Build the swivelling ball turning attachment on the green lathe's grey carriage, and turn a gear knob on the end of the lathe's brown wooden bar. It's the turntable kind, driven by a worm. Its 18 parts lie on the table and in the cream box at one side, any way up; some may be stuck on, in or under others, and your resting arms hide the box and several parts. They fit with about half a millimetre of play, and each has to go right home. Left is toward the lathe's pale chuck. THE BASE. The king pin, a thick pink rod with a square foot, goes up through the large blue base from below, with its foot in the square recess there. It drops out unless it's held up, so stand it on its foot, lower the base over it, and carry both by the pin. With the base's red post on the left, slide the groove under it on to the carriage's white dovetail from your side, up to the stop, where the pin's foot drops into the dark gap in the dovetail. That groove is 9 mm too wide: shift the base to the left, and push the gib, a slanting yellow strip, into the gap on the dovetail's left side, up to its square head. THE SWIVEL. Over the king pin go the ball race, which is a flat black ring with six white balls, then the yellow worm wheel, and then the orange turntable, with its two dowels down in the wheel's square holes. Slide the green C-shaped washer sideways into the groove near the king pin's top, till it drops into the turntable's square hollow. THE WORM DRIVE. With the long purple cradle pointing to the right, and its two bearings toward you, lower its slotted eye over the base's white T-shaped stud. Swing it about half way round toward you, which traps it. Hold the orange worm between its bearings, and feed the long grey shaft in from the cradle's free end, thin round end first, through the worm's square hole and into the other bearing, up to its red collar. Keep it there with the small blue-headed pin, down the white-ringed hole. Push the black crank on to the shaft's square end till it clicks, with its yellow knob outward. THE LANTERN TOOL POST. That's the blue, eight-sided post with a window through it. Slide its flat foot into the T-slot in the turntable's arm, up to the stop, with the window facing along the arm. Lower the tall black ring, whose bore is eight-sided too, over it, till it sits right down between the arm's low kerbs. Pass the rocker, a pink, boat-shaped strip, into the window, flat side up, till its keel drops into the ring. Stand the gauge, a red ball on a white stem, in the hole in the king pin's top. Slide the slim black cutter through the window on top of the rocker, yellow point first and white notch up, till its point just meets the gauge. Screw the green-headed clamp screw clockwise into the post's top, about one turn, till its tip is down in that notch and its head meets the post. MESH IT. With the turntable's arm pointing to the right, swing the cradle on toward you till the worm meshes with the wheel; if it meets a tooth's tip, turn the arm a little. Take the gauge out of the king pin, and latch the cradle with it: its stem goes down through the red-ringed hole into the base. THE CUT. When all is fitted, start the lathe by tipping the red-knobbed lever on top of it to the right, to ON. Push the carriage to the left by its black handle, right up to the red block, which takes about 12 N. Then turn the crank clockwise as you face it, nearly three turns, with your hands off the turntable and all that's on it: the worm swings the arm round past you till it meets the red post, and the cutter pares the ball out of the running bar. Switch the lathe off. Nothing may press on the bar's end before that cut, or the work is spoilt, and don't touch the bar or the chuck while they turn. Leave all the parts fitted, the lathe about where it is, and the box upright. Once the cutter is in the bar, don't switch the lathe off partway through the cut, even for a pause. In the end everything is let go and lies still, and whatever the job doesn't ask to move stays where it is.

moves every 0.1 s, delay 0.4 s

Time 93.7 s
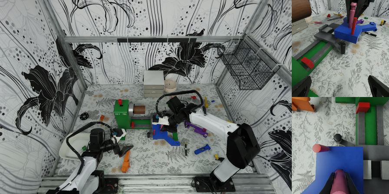C550 R523692349450587502499497600020 L474695333583536543546501411095

R501502500
hold
hold
hold
hold
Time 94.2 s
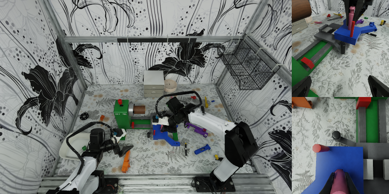C550 R523695349452588501500499600020 L474695333583536543546501411095

hold
R501501500499500500490
R501504501
R500506502498501501490
R500508502
R499507501
R498505500
R498503499
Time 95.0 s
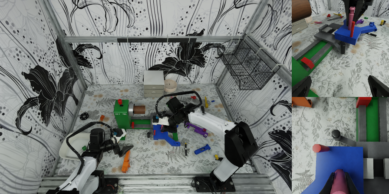C550 R524695349453588501500499600020 L474695333583536543546501411095

R498503499
R498503499
R498503499
R498502499
R498500499
